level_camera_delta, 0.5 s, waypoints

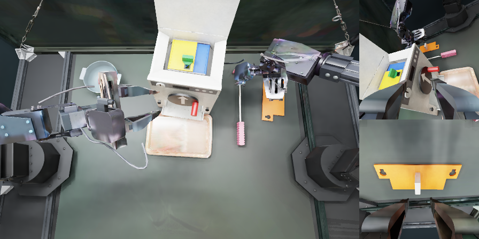R 305 622 243, 42 91 -5, 12 0 99, 32. L -62 430 136, 82 48 31, 3 50 -87, 38. Camera 703, -1 98 22, 100 1 0

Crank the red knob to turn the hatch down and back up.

R500500500500500500501 L504535492553540485501
